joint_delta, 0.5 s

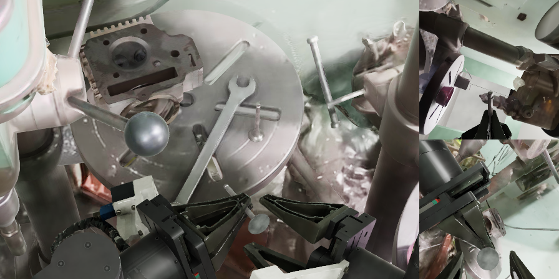R joints -15 53 11 25 -67 -69, 248 -142 621, 60 79 -12, 53 -28 80, 52. L joints -52 103 31 71 0 -113, 278 -119 609, 61 -79 -2, 32 23 92, 4. Camera -115 -89 1386, 52 0 -86, -2 -100 -1

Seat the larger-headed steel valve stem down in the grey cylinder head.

R499502501496505498448 L500500500496501501496
